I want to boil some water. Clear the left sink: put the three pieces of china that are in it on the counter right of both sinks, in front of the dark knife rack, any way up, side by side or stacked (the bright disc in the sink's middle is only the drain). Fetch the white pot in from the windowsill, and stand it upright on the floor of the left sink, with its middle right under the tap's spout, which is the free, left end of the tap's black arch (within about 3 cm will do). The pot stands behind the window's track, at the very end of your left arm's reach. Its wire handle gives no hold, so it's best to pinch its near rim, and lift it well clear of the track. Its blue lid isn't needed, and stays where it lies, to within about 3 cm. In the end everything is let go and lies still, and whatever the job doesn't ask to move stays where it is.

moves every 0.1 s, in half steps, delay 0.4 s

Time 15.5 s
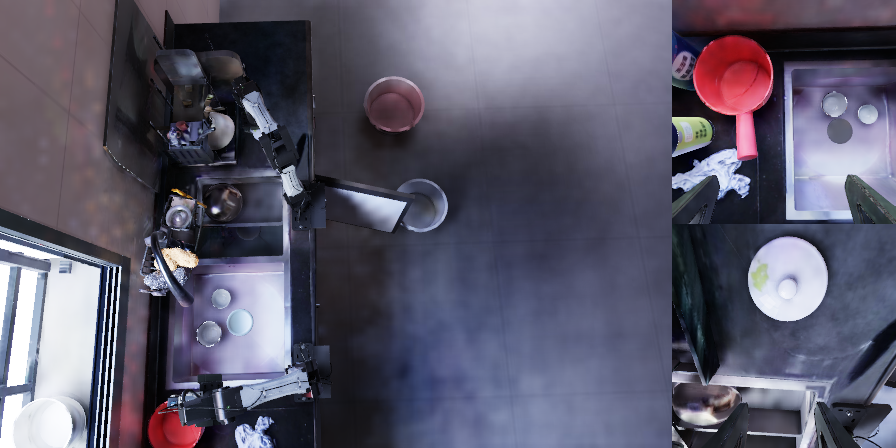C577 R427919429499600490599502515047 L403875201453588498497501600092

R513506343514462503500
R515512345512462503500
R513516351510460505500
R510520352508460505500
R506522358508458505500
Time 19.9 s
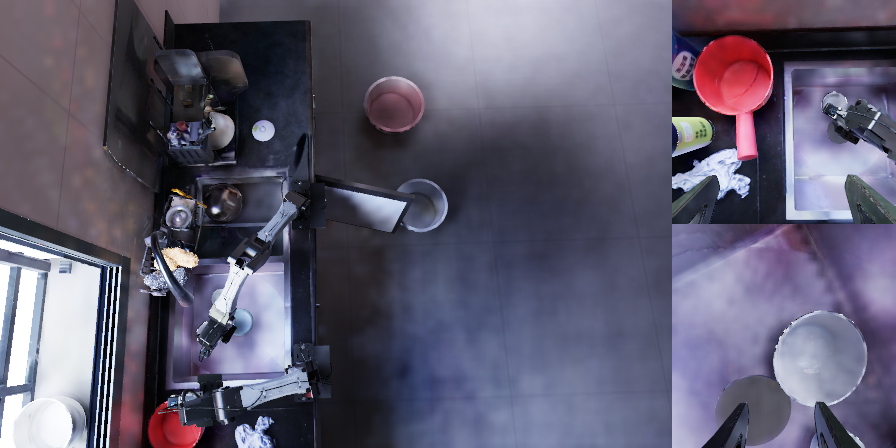C577 R388971246472593476412486545047 L403875201453588498497501600092

R498518494
R493542485
R489560481
R491566483
R493560487
R495540490
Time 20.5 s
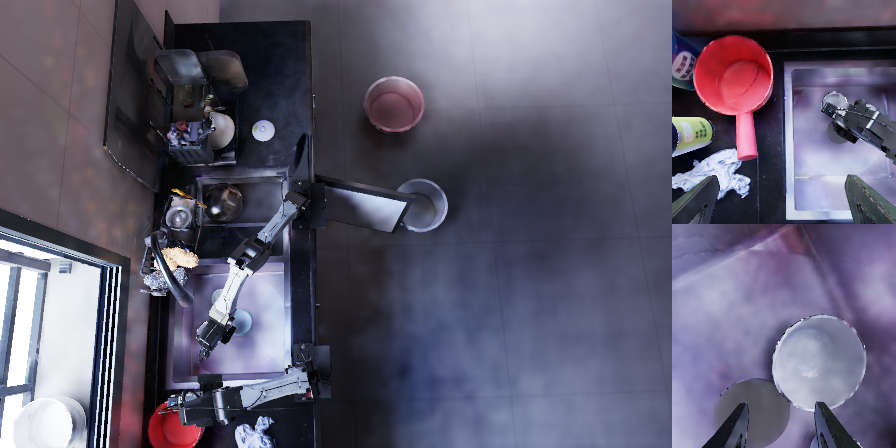C577 R387973245472593476412485545047 L403875201453588498497501600092

R495522490
R497508492500500500460
R498502496500500500460
R500500498500500500475
R502502500500500500493
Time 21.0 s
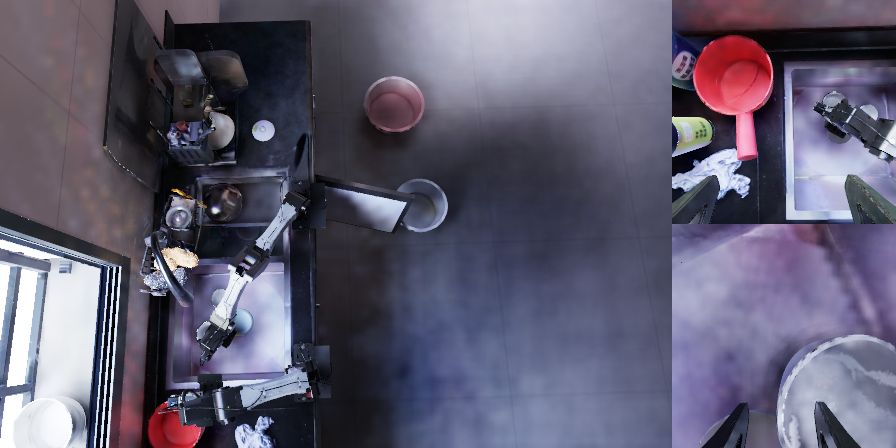C577 R385985242472593477412485545047 L403875201453588498497501600092

R500502500500500500494
R502502500500500500494
hold
hold
hold
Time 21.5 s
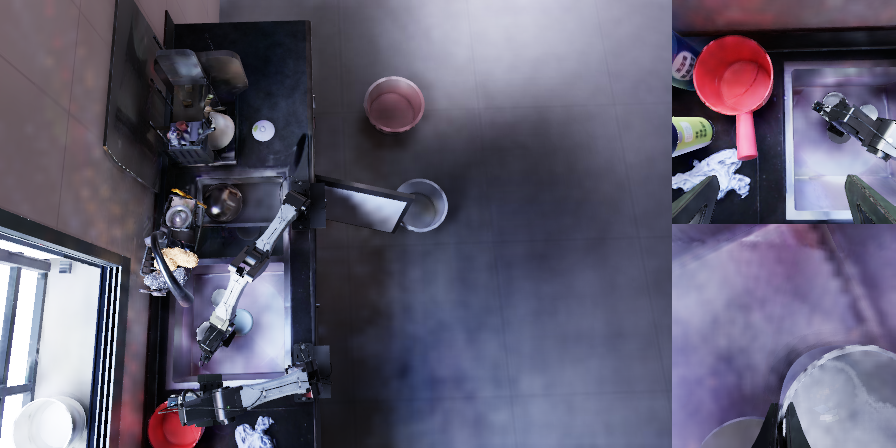C577 R385985241472593476412485545007 L403875201453588498497501600092

hold
R502490502
R504476502
R508440503
R512402503
R527356518496498500494
R535312521488498501494
R546286527482498503494
R554282530476496502494
R567304545478496496494
R574330557480496493494
R579346570485498491494
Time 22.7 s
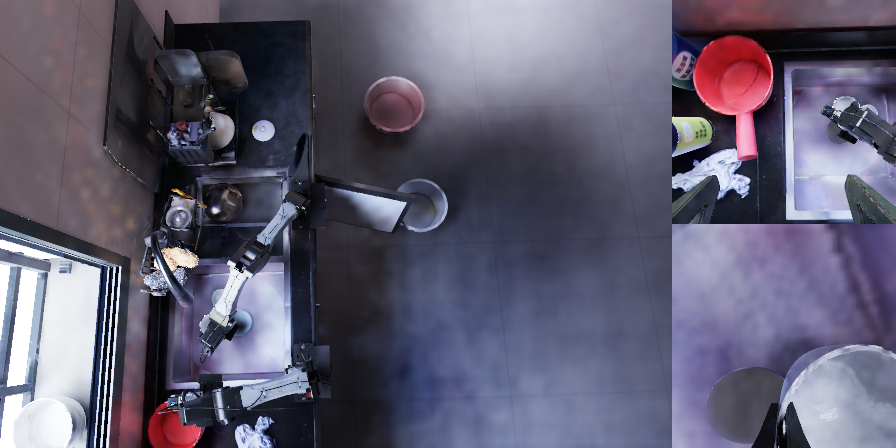C577 R390974250476596483411485544007 L403875201453588498497501600092

R583354576485498491494
R580358584483506491494
R576362592481512491494
R571378607482524493494
R566392617484532493494
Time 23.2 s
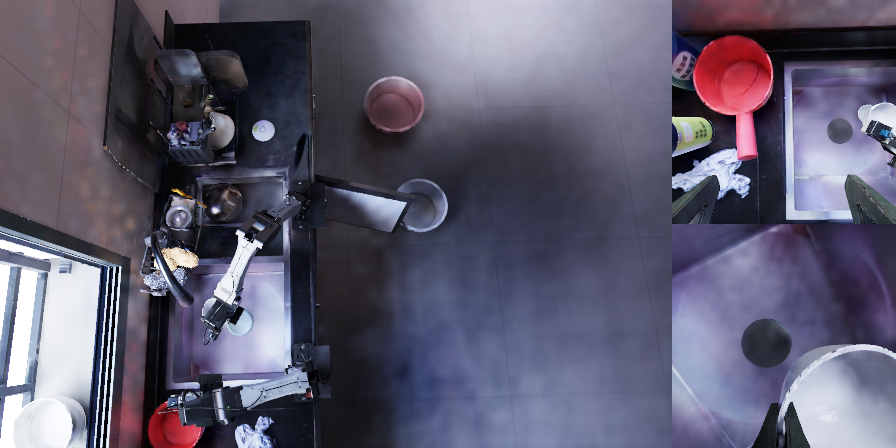C577 R401943263477595477410489543006 L403875201453588498497501600092

R559410631487546491494
R550422638484556493494
R538438647486570495494
R527450654488580497494
R515464659492592499494
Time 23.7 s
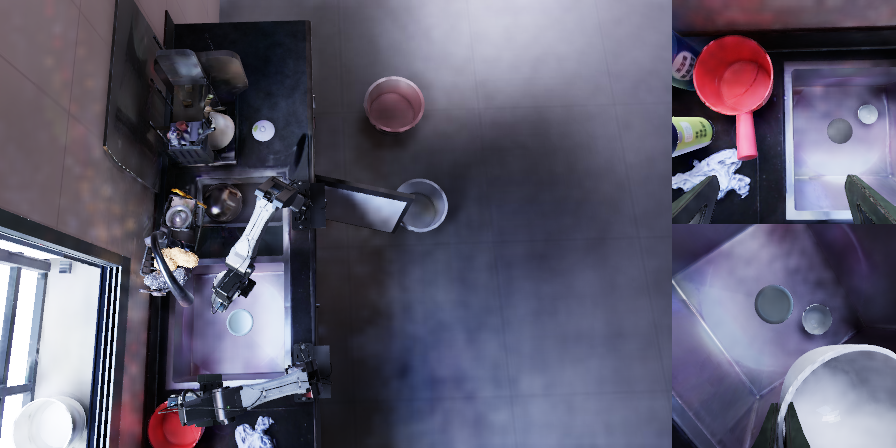C577 R415920285478594474415495552007 L403875201453588498497501600092

R511474659492598499494
R507482657494602500494
R505490653494602502494
R503496651494602502494
R505500653496602504494
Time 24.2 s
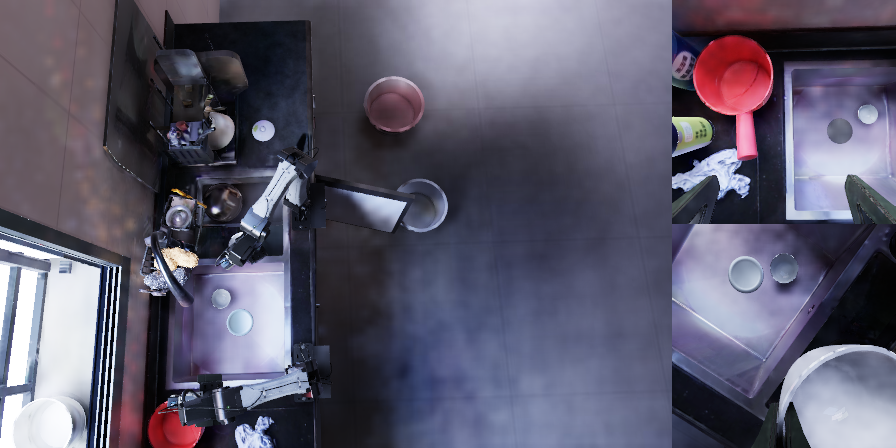C577 R424910315473595482443500582007 L403875201453588498497501600092

R507502657498598502494
R511506661500594502494
R514508663504586500494
R519512662504578498494
R521516658506562494494
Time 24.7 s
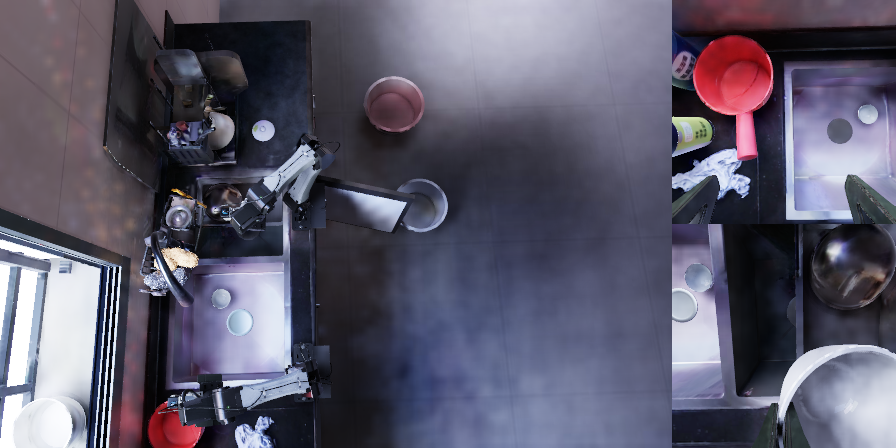C577 R426908346470595501505501600006 L403875201453588498497501600092

R523520650505550492494
R520522642505536492494
R518526638503528490494
R514532635501522488494
R512532635501518490494
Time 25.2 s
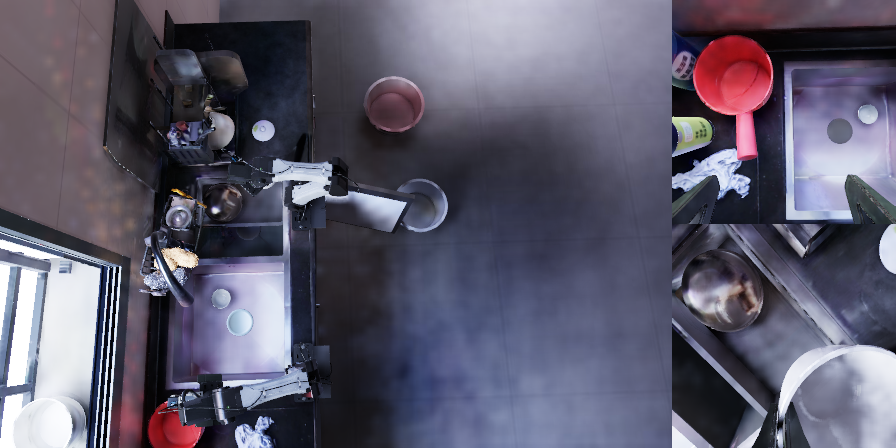C577 R427908383477595522568499574006 L403875201453588498497501600092

R508528637503514492494
R504518639506514496494
R498512642510514497494
R498512642510514497494
R500514638510514497494
